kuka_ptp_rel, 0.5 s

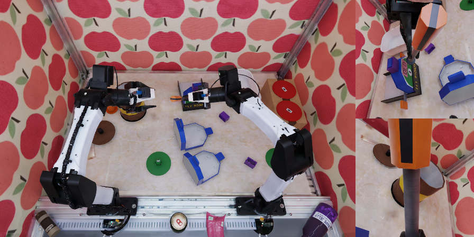R joints 24 99 83 -19 -54 -67, 364 5 276, 11 93 -35, 81 11 57, 9. L joints -6 80 85 -52 53 73, 319 135 336, 31 -84 -45, -88 -8 -47, 58. Camera -141 50 963, 51 -1 -86, 0 -100 1

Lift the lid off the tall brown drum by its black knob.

R: PTP_REL {A1 -0.06, A2 0.13, A3 0.20, A4 -0.14, A5 -0.23, A6 0.14}
R: GRIP(0.0)
L: PTP_REL {A1 -0.61, A2 -0.41, A3 -0.77, A4 1.03, A5 0.90, A6 0.55}
L: GRIP(58.1)
